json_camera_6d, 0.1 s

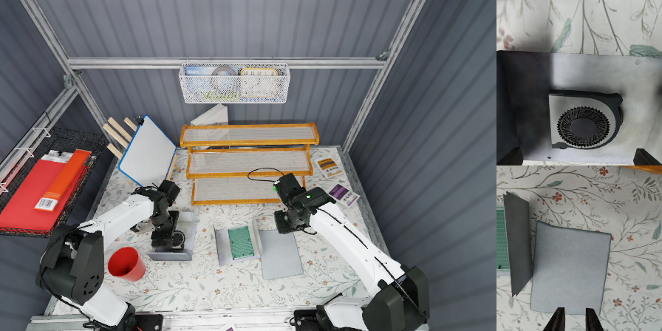R 127 194 768, -6 43 90, 97 -17 15, 17. L -282 255 851, -1 65 76, -1 -76 65, 82. Camera 880, 1 -64 -77
{"right": {"position": [0.127, 0.194, 0.768], "rotation": [-0.219, -0.887, 0.406, 0.974, -0.173, 0.147], "gripper": 0.017}, "left": {"position": [-0.282, 0.255, 0.851], "rotation": [-1.000, 0.003, -0.018, -0.014, -0.758, 0.652], "gripper": 0.082}}

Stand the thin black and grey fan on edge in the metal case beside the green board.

{"right": {"position": [0.127, 0.194, 0.768], "rotation": [-0.219, -0.887, 0.406, 0.974, -0.173, 0.147], "gripper": 0.018}, "left": {"position": [-0.276, 0.267, 0.874], "rotation": [-1.000, -0.024, 0.006, 0.022, -0.764, 0.644], "gripper": 0.082}}
